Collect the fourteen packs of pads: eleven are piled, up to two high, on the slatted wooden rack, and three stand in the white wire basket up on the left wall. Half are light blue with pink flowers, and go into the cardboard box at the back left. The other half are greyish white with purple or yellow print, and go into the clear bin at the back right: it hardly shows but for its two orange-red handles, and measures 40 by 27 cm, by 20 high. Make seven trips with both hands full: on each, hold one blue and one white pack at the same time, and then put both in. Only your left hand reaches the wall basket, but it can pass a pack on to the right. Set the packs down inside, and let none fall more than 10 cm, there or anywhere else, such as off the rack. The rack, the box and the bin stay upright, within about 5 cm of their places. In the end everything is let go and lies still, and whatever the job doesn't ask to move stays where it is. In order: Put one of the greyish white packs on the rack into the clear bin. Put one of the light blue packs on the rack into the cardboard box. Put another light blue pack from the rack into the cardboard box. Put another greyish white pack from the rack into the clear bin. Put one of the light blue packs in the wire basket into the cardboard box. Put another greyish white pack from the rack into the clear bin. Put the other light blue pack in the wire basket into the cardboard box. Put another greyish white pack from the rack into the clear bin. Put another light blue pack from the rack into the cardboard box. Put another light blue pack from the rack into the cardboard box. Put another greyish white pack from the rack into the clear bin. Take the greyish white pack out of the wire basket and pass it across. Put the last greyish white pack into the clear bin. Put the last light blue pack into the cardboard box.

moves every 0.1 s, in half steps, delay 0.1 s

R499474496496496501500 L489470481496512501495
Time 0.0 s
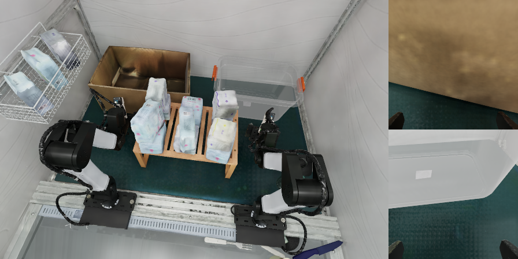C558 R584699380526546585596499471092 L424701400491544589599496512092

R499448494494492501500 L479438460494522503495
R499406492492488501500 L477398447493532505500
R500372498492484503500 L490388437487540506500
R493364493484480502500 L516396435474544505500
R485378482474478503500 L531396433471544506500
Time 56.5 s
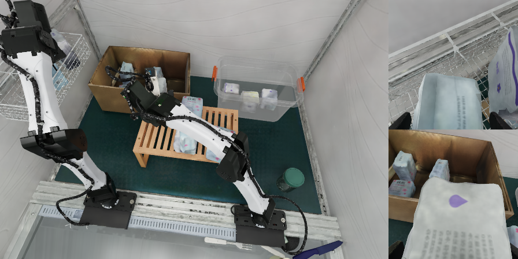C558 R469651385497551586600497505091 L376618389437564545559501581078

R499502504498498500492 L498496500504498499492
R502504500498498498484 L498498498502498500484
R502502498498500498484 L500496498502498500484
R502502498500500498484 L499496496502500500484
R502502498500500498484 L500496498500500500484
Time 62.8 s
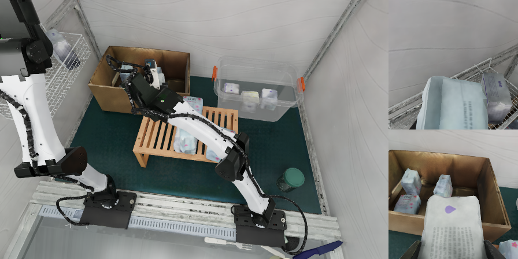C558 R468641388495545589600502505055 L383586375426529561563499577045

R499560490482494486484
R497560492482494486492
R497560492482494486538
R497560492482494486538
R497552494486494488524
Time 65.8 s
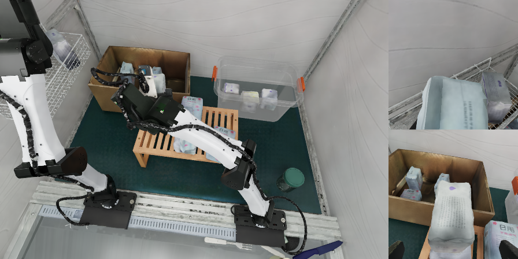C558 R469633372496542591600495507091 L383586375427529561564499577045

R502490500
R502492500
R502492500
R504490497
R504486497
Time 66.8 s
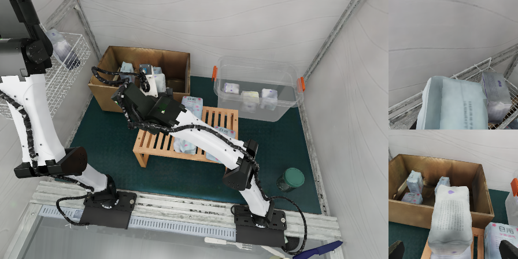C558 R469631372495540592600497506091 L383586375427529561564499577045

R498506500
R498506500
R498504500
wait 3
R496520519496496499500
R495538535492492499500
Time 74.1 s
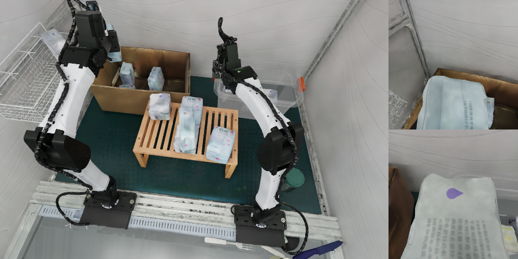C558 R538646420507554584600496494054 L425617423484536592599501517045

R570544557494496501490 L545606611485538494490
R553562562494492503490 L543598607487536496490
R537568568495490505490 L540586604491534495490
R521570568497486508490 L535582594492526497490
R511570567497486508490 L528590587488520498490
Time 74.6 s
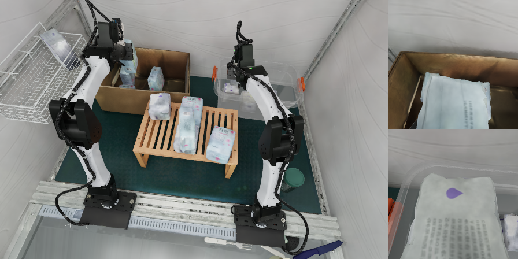C558 R554660430511561578599494491054 L431646444501554584600499499045

R502564560499486510490 L520602578484512500490
R497554555501486508490 L513612569480506501490
R492544547505486507490 L507618556476500501490
R491536542507488507490 L506616548476498501490
R493530535509490507490 L503602536478496501490
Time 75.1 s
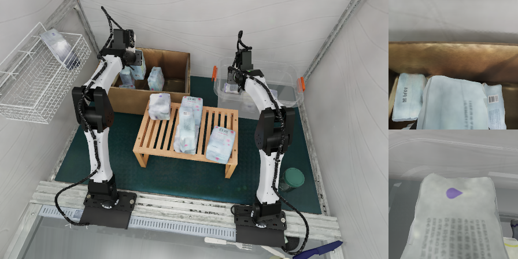C558 R557677438507567574600495495054 L435671459505566575600499494045

R492528529509492507490 L502590528480496501490
R493528523509492507490 L498574518486494500490
R494534517507492505490 L498562512490496499490
R496540513503494504490 L497552504494496501490
R497542510503494504490 L497544506
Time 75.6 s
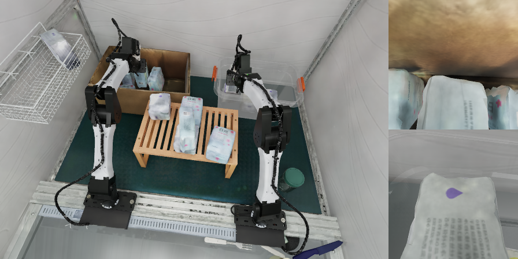C558 R556682442505565576600497496054 L435689464504574567600499496045

R497540506503494504490 L497538506
R497536504503494504490 L497542504498496500490
R497524506503494504490 L499536504
R497516506503494504490 L499528504
R499518504501494504490 L498520502
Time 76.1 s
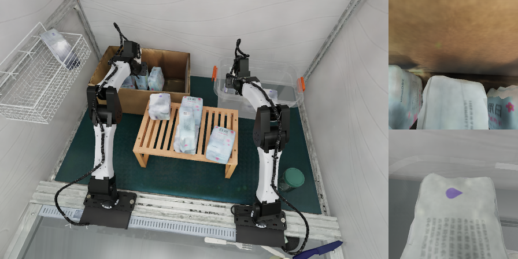C558 R556687442505565576600497496054 L434694464503575566600500496045

R498516502501494504490 L498512502
R498516502501494504523 L498512502502498498525
R496516503501494504523 L498512502500498498525
R498516502501496504516 L498512500500498500517
R496514501 L500506500
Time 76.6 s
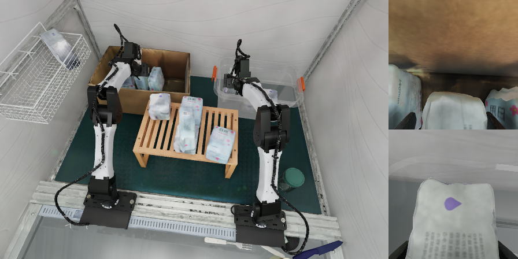C558 R557687443504564577600498497075 L434695465503574567600499497068

R496512499 L500506498
R498508498 L499508496
R500504498 L499508496
L500504498
R500476486 L501476490
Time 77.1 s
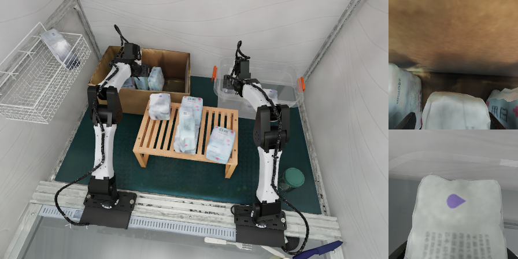C558 R556689443502564576600499498075 L434696465502575567600499498068

R501450474 L500452482
R500410454 L500416468
R499364436 L498378456
R499364446 L499376464
R501390462508500501500 L501390476508502499500
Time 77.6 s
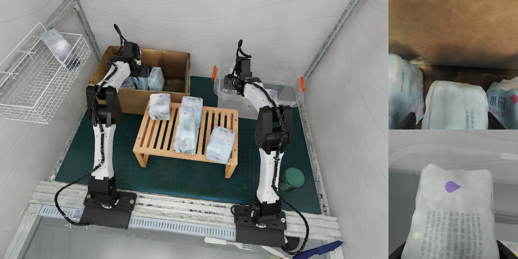C558 R557684438502567575600498498075 L434693461502577564600500498068

R499438476 L502418488508502499500
R498476482 L503446490
R498482484 L503454492
R498478486 L503450494
R498476488 L504452497506502499500
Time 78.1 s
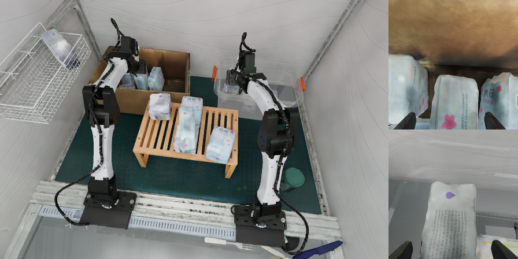C558 R557676436502565576600499498075 L434687460502577564600500498068

R497472492 L504456497506502499500
R497470494 L502468500506502499500
R498472498 L504486497
R496482501 L504504499
R496494503 L502516500
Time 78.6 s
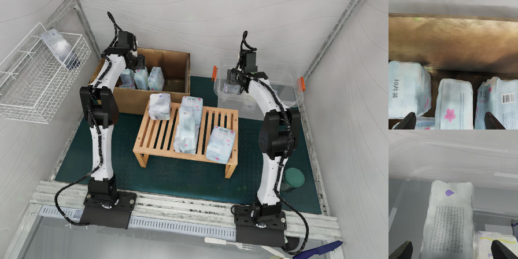C558 R557673434502565576600499498075 L434679459502574567600499498068

R497502504 L502518500
R499502504 L502518500
R501502504 L502518500
R501502504 L502518500
R501502504 L502516500
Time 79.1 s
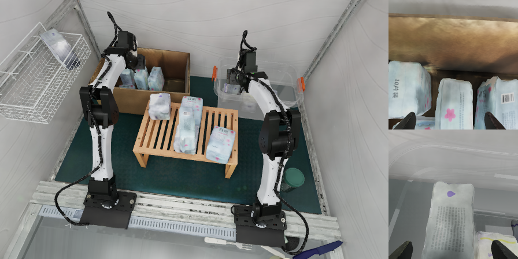C558 R557672434502565576600499498075 L434679459502574567600499498068

R501502504 L502512502
R501502504 L503508504
L503506504
L501506504
L501506504
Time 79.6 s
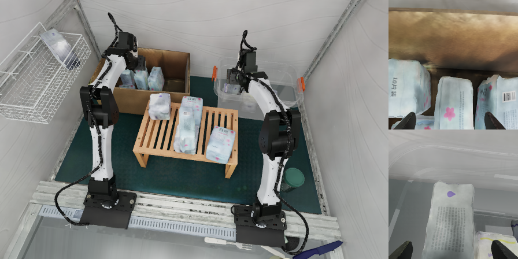C558 R557672434502565576600499498075 L434680459502575567600500497068

R500504502 L500506502
R500506502 L500506502
R500506502 L500506502
R500504502 L500508502
R500504502 L500506502
R500504502 L500504502
R500504502
R500504502
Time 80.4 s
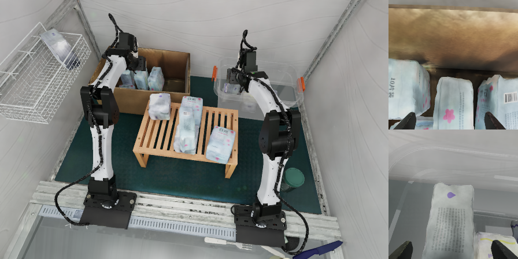C558 R557672435502564577600499498075 L434681459502575566600500497068

R500504502 L500494500
R500504502 L498494500
R496472482 L498494500
R489436463 L500492500
R453414438502498500516 L498492500
R420392416506496499516 L498494500
R392386403512494500509 L500494500
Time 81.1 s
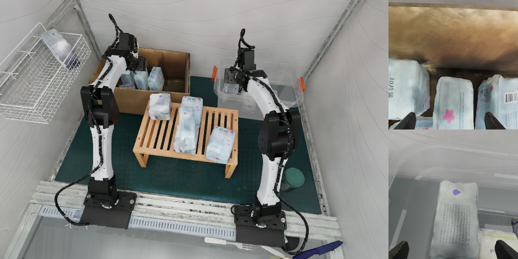C558 R552668432502565576600498500086 L434682459502575566600500497068

R384400400512494500500 L500494500
R392432403508498499500 L500494500
R401456408504500497500 L498494500
R405464410502502498500 L500494500
R407458409504502497500 L500494500
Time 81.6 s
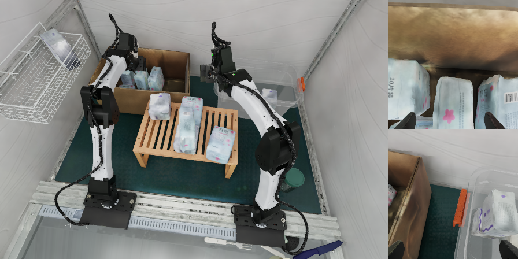C558 R523649417493556583600498509091 L434682459502575566600500497068

R409446407508502499500 L498494500
R411430409512502502500 L500494500
R411418411517504504500 L500494500
R414414413519504504500 L500494500
R416424412518504502500 L498494500
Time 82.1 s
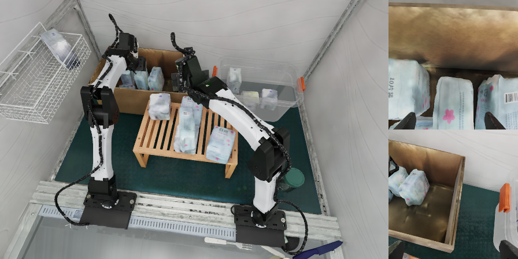C558 R496642401488551585599497516091 L434682459502575566600500497068

R414444417516504498500 L498494500
R409474421515506494500 L500464486
R403498426513508490500 L502432471
R406536428511512490500 L511418446506500499500
R410556431511514494500 L520408425512500498500
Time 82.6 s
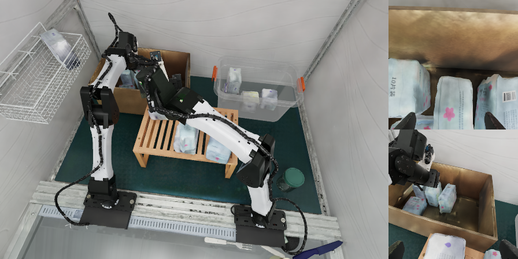C558 R471630382481538590598498521091 L434679458502575566600500497068

R448590446497520496500 L529422415514500498519
R479610464484526502500 L533440431516498498519
R522606487472528500500 L526468452514496498510
R552592497463526495500 L517492459510494499500
R565560501465522493500 L509500464508494501500
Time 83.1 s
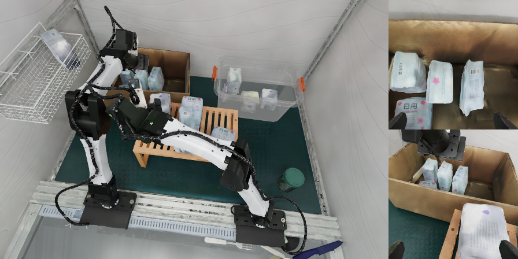C558 R457648372487544589599498515091 L440664444506569572600498494087

R569542503465518495500 L508494469508494501500
R563538500469514492500 L504488481508494501500
R552544497468510488500 L499490490506494499500
R544544494472506486500 L493500495502494500500
R540542495474506485500 L493508493500494500500
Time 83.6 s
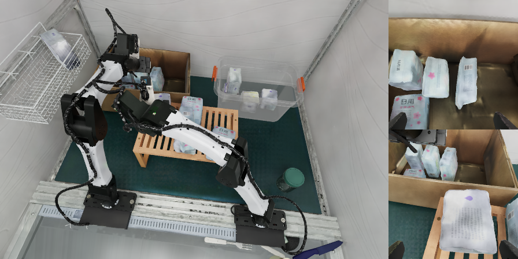C558 R465650373493557582600503507091 L443662440506566575600498494087

R537536493480504485500 L493512493498494502500
R532528496486504488500 L493512493498494502500
R527526494488504487500 L493506495
R526522497490504489500 L497500496
R524520499492502489500 L500496498
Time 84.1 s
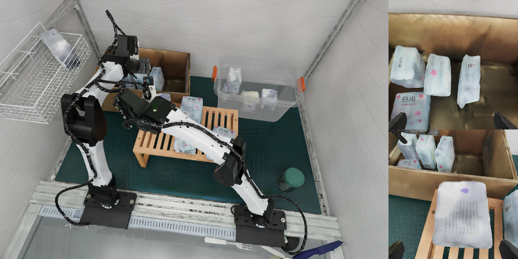C558 R467653372495562578600501505091 L442664439503567574600499496087

R524520499492502489500
R520518499495502491500
R516514498495502493500
R510508497497502494500 L500504500
R506500497 L500504500
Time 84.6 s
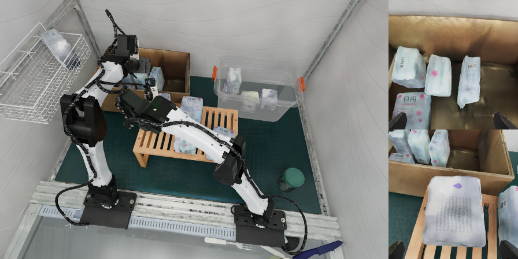C558 R469655372499565576600497504091 L442663439503566575600499497087

L500504500
R498496502
R498494502
R498494502
R498494502
R498494502
R498496502
hold
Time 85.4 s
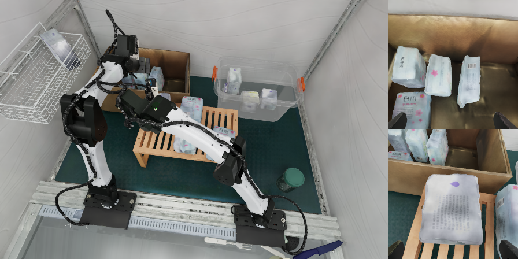C558 R470655372499565576600496504091 L442663439503566575600499497087

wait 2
R500518518498500500500
R501536534
R499558553496500501500
R496574561494498499500
R487562550494496501500
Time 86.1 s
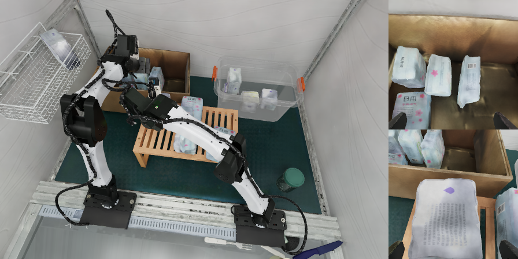C558 R472660377502566575600496501091 L442663439503566575600499497087

R482562547494494501500
R484574545490492497500
R487574540489492495500
R488560534492492497500
R486534518494492501500
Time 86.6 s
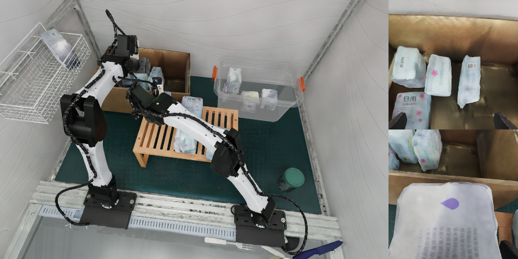C558 R472670387503568573600496500091 L442663439503566575600499497087

R485518506496492503500
R488512500498492500500
R490510499498494500500
R490512499498494500500
R492512499498494500500
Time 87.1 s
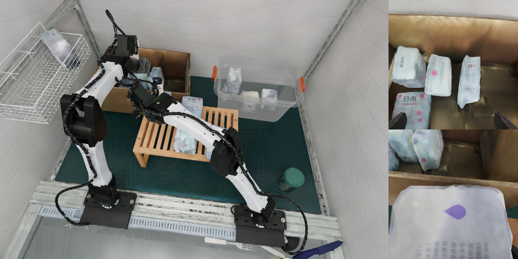C558 R471672389501568573600497501091 L442663439503566575600499497087

R494512499498494498492
R496508499498496498492
R498498498498498500484
R500498498500500502484
R500498500500500502484
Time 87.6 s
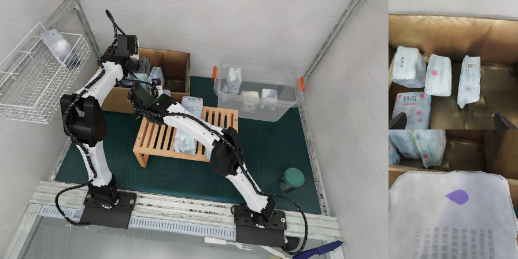C558 R470674389500569572600496503077 L442663439503566575600499497087

R500498498500500502484
R500498498498500500484
R502498498498500500492
R502498498498500500492
R502476498500500500492
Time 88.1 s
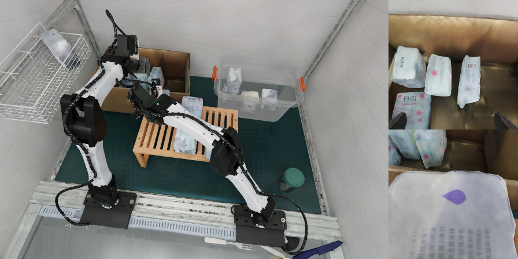C558 R470674389500569573600496503074 L442663439503566575600499497087

R502454498502500502490
R509428509510498503490
R519416520516496502490
R523434521516496498490
R535416536521492503490
